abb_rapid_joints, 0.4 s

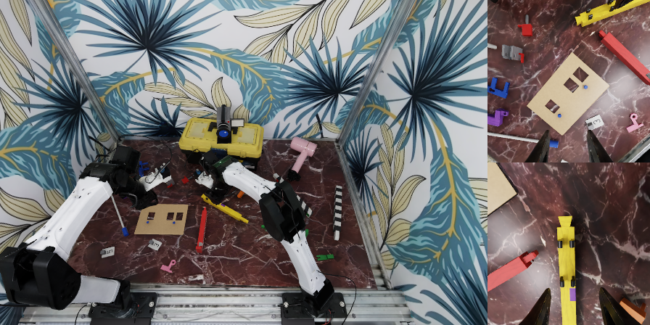R joints 41 131 112 -58 -2 -17, 369 29 65, 12 18 -98, 85 -53 0, 45. L joints -7 81 73 -65 10 41, 294 238 181, 25 -20 -95, -76 -65 -6, 35. Camera -109 -63 898, 62 -1 -79, 0 -100 2
T_ROB_R: MoveAbsJ [41.0,131.0,111.9,-58.1,-2.4,-17.3], vmax, fine, tool0;
T_ROB_R: g_MoveTo 45.1;
T_ROB_L: MoveAbsJ [-7.3,81.0,73.0,-65.0,9.6,40.5], vmax, fine, tool0;
T_ROB_L: g_MoveTo 35.5;

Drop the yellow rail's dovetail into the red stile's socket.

T_ROB_R: MoveAbsJ [41.3,132.0,111.5,-58.0,-2.4,-17.4], vmax, fine, tool0;
T_ROB_R: g_MoveTo 45.7;
T_ROB_L: MoveAbsJ [-7.3,81.1,73.2,-65.0,9.5,40.6], vmax, fine, tool0;
T_ROB_L: g_MoveTo 35.6;
